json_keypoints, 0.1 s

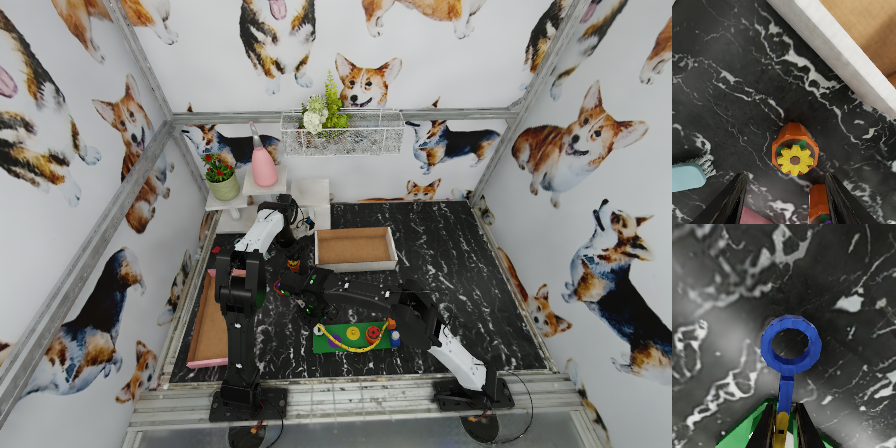R 224 135 35, 6 9 -99, 71 -70 -2, 15. L 437 211 87, 10 -8 -99, -73 -68 -1, 55. Camera -121 78 895, 65 -3 -76, -4 -100 0
{"right": {"points": [216.3, 123.4, 154.5, 211.1, 147.0, 35.6, 236.3, 122.2, 34.8]}, "left": {"points": [426.0, 221.3, 205.6, 410.0, 185.9, 86.1, 465.0, 236.9, 87.1]}}

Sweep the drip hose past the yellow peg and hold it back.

{"right": {"points": [244.0, 93.2, 156.9, 256.1, 119.5, 39.2, 271.8, 89.1, 39.0]}, "left": {"points": [423.8, 221.2, 203.3, 404.1, 186.9, 83.9, 460.0, 237.7, 83.9]}}
